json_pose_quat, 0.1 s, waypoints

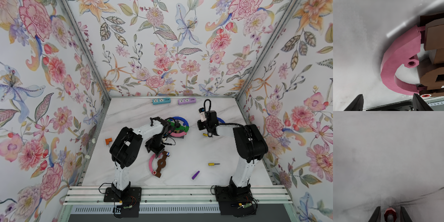R 463 -186 35, 68 23 -70, 32 -95 0, 21. L 212 148 53, -30 22 -93, -61 -80 1, 56. Camera -128 70 892, 63 -1 -77, -1 -100 0
{"right": {"position": [0.463, -0.186, 0.035], "rotation": [0.064, -0.908, -0.149, -0.385], "gripper": 0.021}, "left": {"position": [0.212, 0.148, 0.053], "rotation": [0.056, -0.930, 0.315, 0.179], "gripper": 0.056}}

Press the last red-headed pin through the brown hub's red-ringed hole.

{"right": {"position": [0.463, -0.185, 0.036], "rotation": [0.062, -0.909, -0.148, -0.386], "gripper": 0.000}, "left": {"position": [0.211, 0.148, 0.054], "rotation": [0.057, -0.932, 0.311, 0.176]}}
